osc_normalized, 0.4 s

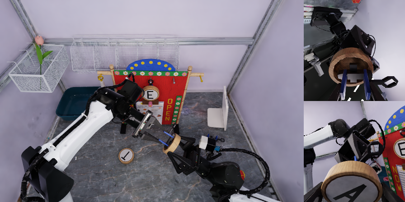R 195 -75 301, 45 80 40, 89 -37 -27, 77. L 219 -35 325, -41 -83 -37, 63 -55 55, 38. Camera -57 18 817, 66 -4 -75, -3 -100 2

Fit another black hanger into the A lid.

[0.004, -0.002, 0.003, 0.008, -0.005, -0.006, -0.42, 0.002, -0.002, 0.000, -0.002, -0.003, 0.003, 0.46]
